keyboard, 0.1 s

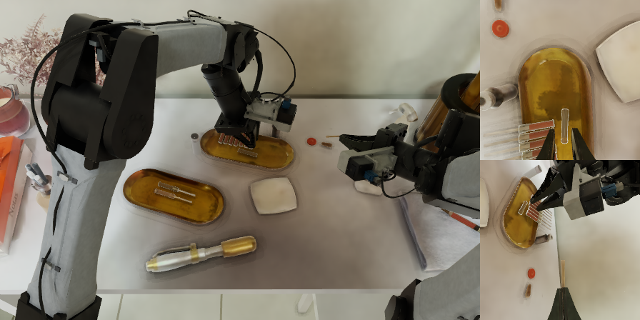R 199 461 418, -71 23 66, 8 -91 41, 2. L 26 521 469, 34 94 -7, -32 4 -95, 18. Camera 573, 0 78 62, 100 0 0

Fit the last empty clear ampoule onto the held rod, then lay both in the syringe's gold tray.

R> x2 L> x1
